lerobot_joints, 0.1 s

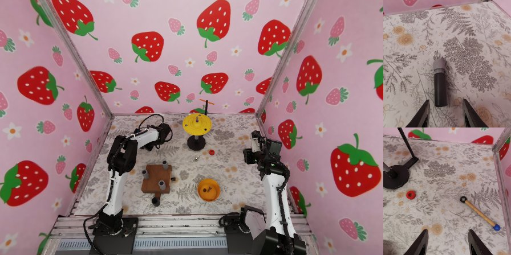R joints -17 55 46 -35 -16 -16, 290 -348 207, 75 6 -66, 9 -100 1, 52. L joints -24 133 99 -57 -52 -96, 447 251 59, 30 72 -62, 94 -35 6, 42. Camera -126 -56 898, 64 0 -77, -1 -100 -1
{"right_j1.pos": -16.9, "right_j2.pos": 55.1, "right_j3.pos": 46.1, "right_j4.pos": -34.7, "right_j5.pos": -16.3, "right_j6.pos": -15.9, "right_grip.pos": 55, "left_j1.pos": -23.8, "left_j2.pos": 133.4, "left_j3.pos": 99.1, "left_j4.pos": -57.3, "left_j5.pos": -51.7, "left_j6.pos": -95.7, "left_grip.pos": 44}

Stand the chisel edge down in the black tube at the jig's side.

{"right_j1.pos": -16.9, "right_j2.pos": 55.1, "right_j3.pos": 46.1, "right_j4.pos": -34.7, "right_j5.pos": -16.3, "right_j6.pos": -15.9, "right_grip.pos": 55, "left_j1.pos": -24.2, "left_j2.pos": 139.2, "left_j3.pos": 105.7, "left_j4.pos": -68.4, "left_j5.pos": -54.6, "left_j6.pos": -104.2, "left_grip.pos": 44}
